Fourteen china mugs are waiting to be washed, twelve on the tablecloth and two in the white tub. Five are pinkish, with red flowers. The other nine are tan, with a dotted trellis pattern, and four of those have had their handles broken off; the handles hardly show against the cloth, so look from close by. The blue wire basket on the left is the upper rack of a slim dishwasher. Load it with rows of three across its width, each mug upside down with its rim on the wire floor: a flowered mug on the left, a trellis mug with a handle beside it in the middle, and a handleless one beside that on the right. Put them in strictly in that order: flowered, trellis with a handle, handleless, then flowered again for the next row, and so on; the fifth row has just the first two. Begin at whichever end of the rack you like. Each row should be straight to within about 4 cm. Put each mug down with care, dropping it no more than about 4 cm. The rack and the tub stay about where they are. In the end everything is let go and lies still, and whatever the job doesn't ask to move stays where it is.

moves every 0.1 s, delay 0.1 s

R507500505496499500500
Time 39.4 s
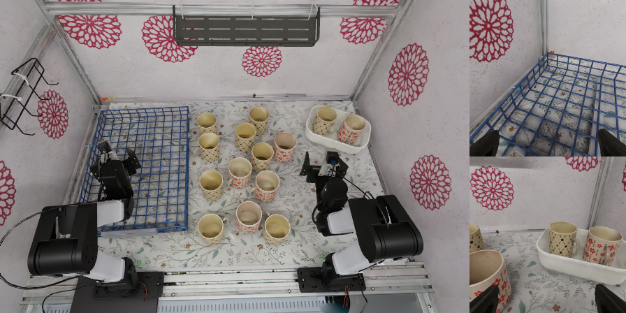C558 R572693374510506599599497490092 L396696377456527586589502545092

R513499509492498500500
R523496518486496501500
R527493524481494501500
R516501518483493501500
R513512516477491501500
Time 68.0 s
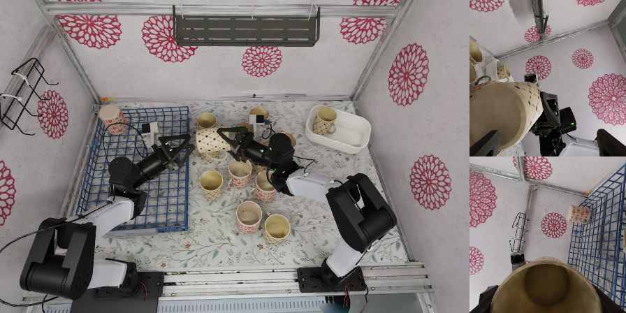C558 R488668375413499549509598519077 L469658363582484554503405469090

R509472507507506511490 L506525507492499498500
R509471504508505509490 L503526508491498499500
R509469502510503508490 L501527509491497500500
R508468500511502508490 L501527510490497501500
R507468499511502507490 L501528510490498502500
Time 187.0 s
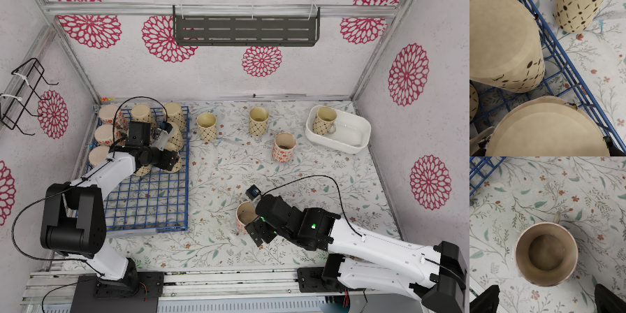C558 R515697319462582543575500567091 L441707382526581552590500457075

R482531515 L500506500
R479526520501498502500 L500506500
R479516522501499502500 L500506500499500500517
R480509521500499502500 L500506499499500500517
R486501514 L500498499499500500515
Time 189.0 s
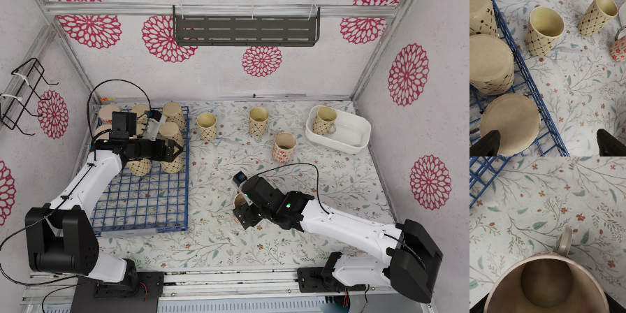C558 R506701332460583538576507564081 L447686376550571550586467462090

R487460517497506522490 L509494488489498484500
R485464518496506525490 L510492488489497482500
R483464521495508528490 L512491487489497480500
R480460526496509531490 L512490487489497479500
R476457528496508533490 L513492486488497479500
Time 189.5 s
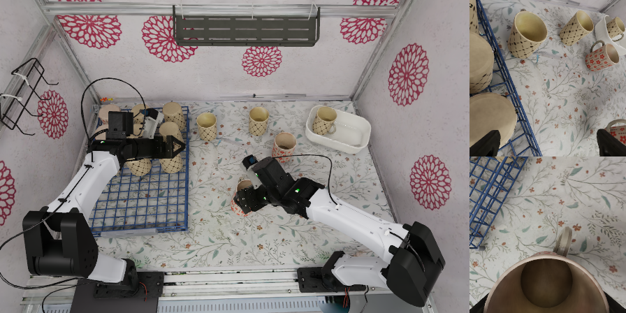C558 R507694338450579536580527553081 L452681374561563548579448467090

R474456529496508534490 L513494487488497478500
R474456529496507534490 L513494488488497478500
R474456529497507534490 L513493488488497478500
R475454529497507535490 L513490489489498478500
R476452529498507535490 L513490490489498478500
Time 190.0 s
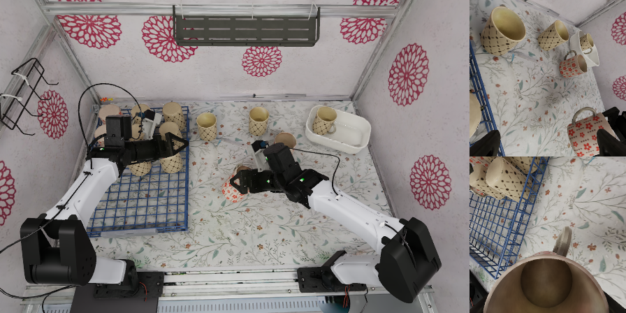C558 R503688348434566536575555536081 L457676371573550546565428475090

R477452529498507535490 L514490490489498478500
R478452528498507534490 L514490491489498478500
R479453528497507534490 L515489491489498478500
R481453527498507534490 L515488492490498478500
R482452527498507534490 L516487491490498478500
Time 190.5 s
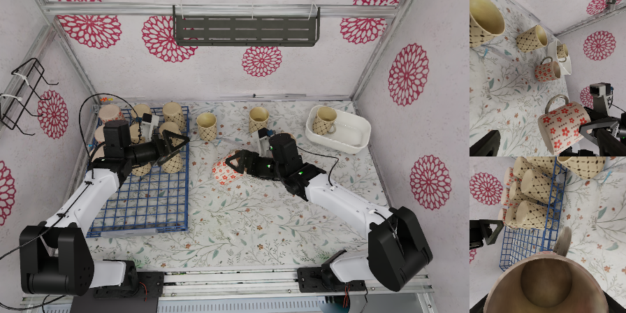C558 R498681359422548541558579518081 L460671369581534547546412485090

R483451527499507534490 L516487492491499478500
R485451526499507534490 L515486493491498478500
R487452524499507532490 L514486494492498480500
R490455518502505527490 L510489496493499485500
R491455515503504524490 L508490497494499487500
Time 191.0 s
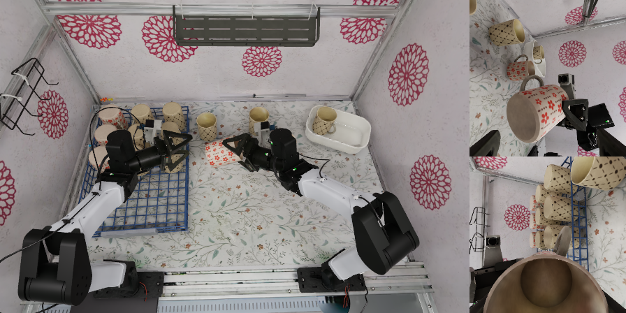C558 R494676369417530547534594502081 L466667366586517547523403493090

R493456514504504522490 L506493498494498488500
R493457514505504521490 L506498497494499489500
R495458513506504519490 L505499499494498491500
R496458512507504517490 L503500501495498493500
R496456511508504516490 L503502501495498494500
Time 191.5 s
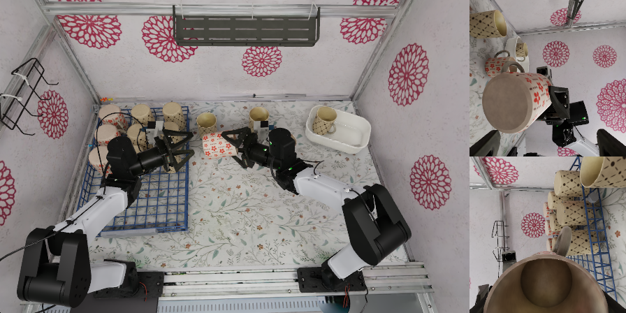C558 R492673373416520550519598493081 L469662365588506547509400496090

R496456512508504516490 L503505501494497495500
R496456513508505516490 L503506502494497495500
R497456511509504515490 L502506502494497495500
R498458508510503513490 L500507503495497497500
R499459506511502512490 L499509504495498499500
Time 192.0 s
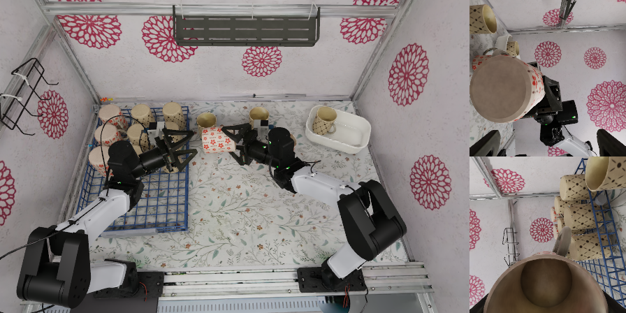C558 R491672376417515553511599489081 L470659364588500547502400497090

R499460505511502510490 L499511504495498500500
R498462504511502509490 L500512504495498500500
R498463503511501509490 L500512504495498500500
R499465503511501508490 L500512504496498501500
R499471502509501507490 L500511503496499501500
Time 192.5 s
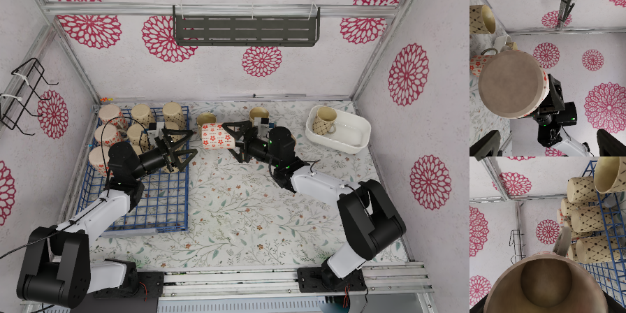C558 R491668377417510555506599491081 L470660364588499548500400499090

R500479501507500505490 L500509503497499501500
R501486500505500503490 L500507502
R500492499503500501490 L500505501
R500496499 L500503500
R500498499 L500502499
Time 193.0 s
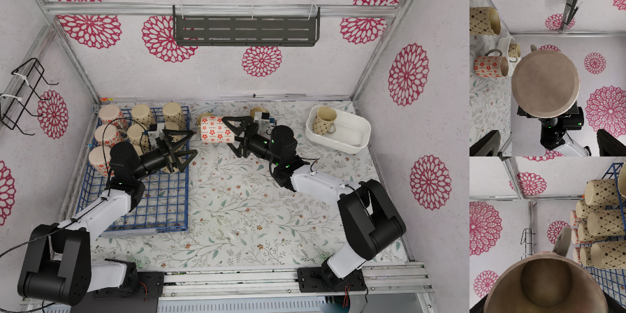C558 R491662378417502556501600497081 L470661365587501549500400501090

R500498499
R501498499
hold
hold
hold
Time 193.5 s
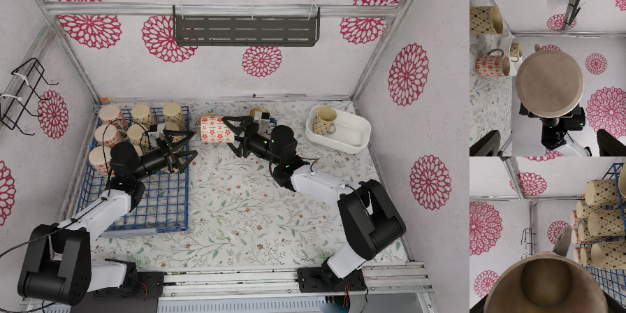C558 R491662378417502556501600498081 L470662365587502549501400502090

L507498503
L514497505501498500500
L523496510
R500499499 L526493514501498499500
L524490523502498499500
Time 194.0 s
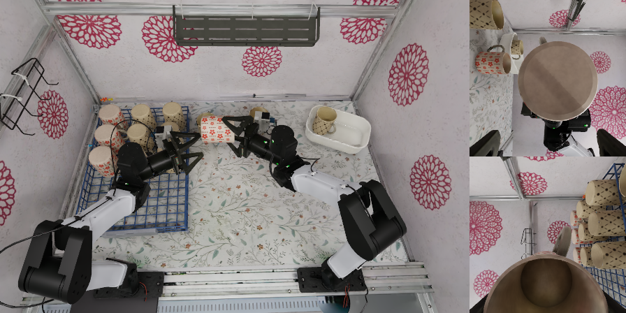C558 R491662378417502556501600498081 L476664364588503548502400504090

L521488529503498499500
L514488532503499499500
L510488532503499499500
L504490527503499499500
R499499498 L501492522502499499500
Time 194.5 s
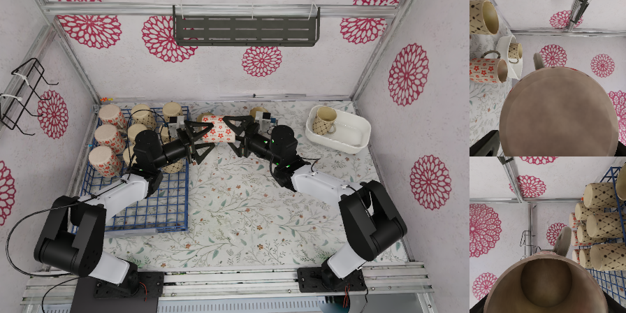C558 R491662378418503557502600497081 L483664374588503548502400504090

R498499498 L499493514
R498498498 L499493509
R498498498 L498492507
R499498498 L498492506
R499498499 L498493506502499499460
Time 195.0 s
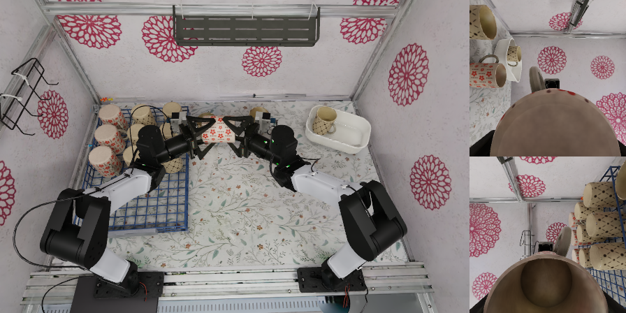C558 R491662378418503557502600497081 L484663377588503548502400503090

L497496504501499499460
L497498503501499499460
L498498502500499499460
R505502498502500497514 L483498499500498504460
R509504497503499494512 L468498497499497508490
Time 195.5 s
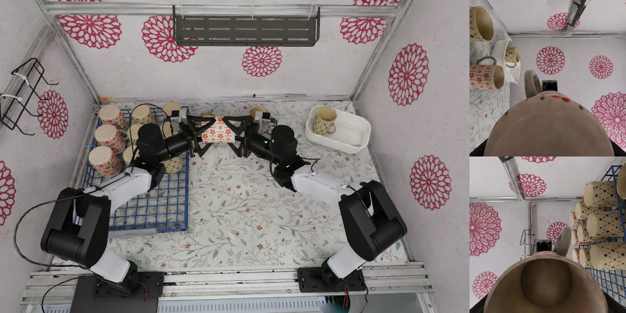C558 R491662378417503556502600498081 L484662378588502548502400502081

R510505496503499493511 L466499496498497509490
R513510498504500490500 L461498493499496512490
R517517502504502487500 L461503489498496515490
R519526505503503483500 L459506485497497518490
R512539505497502483500 L474493483501501513490
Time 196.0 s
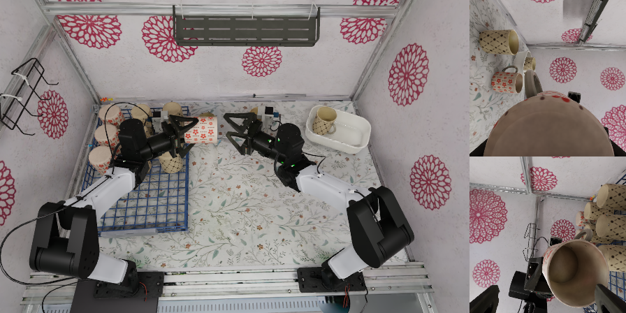C558 R493655375416498554505599512092 L468666379582518554514402511081

R503552510494501479500 L477483479505504514490
R497557516493501476500 L476481476506505517490
R496557516492501477500 L478482477506505515490
R495566520492502475500 L474485477505504517490
R498573516487503478500 L487487480505505512490
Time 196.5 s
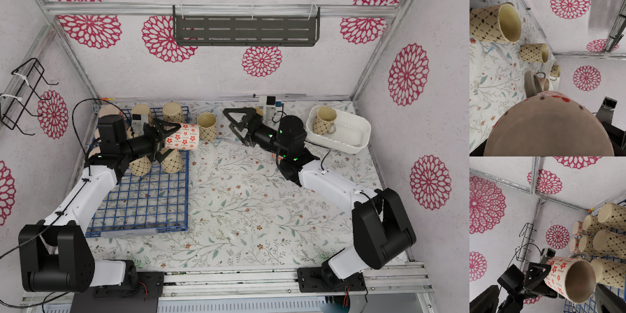C558 R493650378416499554517595527092 L454668375575536556532407518081

R501573514485503481500 L496487484505505508490
R499572514486503479500 L489488483504503511490
R499568515487503480500 L487484485505503511490
R496570519490504476500 L475484484506501515490
R495574520491504473500 L469486482506501518490
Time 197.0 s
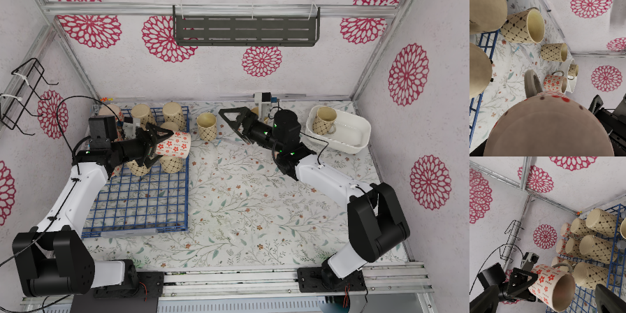C558 R492654381417507555528590532092 L447671372569549553544413523081

R496573516489503476500 L479488483505502515490
R499571512487503478500 L487488485505503512490
R500573513488503477500 L484492483504503514490
R497574516490504474500 L474493482503502517490
R498573514489503476500 L478489486504501514490
